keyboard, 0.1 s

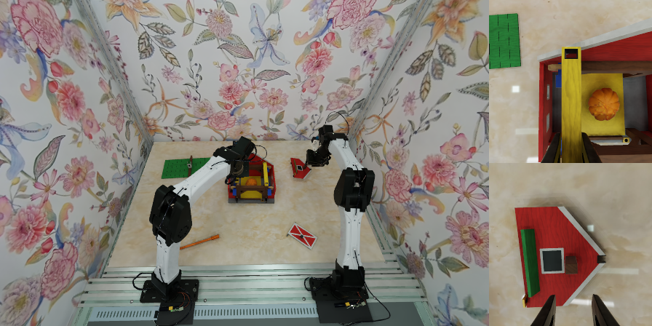R 340 795 672, -16 95 27, 98 18 -4, 31. L -25 705 551, 2 86 50, 100 -2 -1, 16. Camera 872, 1 76 65, 100 -1 0

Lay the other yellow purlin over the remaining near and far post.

R> a1 f2 w1 L> x16
